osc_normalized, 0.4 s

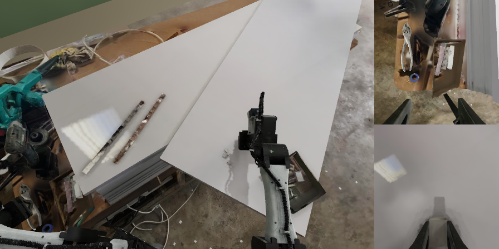R 531 -1 241, 56 27 -78, 42 -91 -1, 22. L -34 565 273, 33 38 -86, 86 -50 11, 59. Camera 97 52 970, 46 21 -86, 42 -91 0

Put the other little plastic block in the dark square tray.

[-0.064, -0.040, 0.169, 0.020, -0.033, 0.000, 0.63, 0.000, 0.000, 0.000, 0.000, 0.000, 0.000, -0.25]
